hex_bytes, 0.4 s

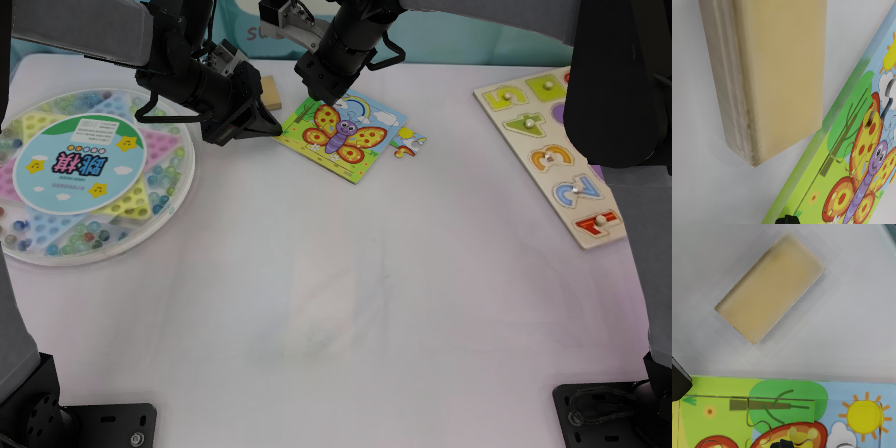R -14 482 499, -34 91 24, 52 -3 85, 0. L -74 516 461, 66 73 17, 71 -68 17, 0. Camera 533, 3 86 51, 100 -3 0

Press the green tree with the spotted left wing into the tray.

7CB7F58497FF7D87FBFFF800800800800800800FFF
